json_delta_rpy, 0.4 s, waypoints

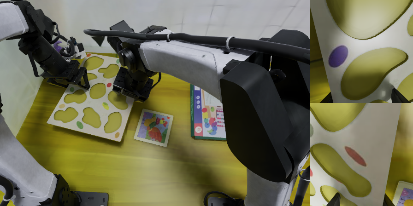R 311 103 62, 2 34 -94, -20 -92 -33, 50. L 341 272 61, -9 -24 -97, -17 -95 25, 69. Camera 52 0 549, 44 3 -90, 4 -100 -1

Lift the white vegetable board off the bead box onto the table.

{"right": {"position": {"x": 0.2, "y": 28.0, "z": -3.9}, "rotation": {"roll": 3.4, "pitch": -1.9, "yaw": 0.3}}, "left": {"position": {"x": 4.1, "y": -12.8, "z": -5.8}, "rotation": {"roll": -5.0, "pitch": -1.7, "yaw": -1.1}}}
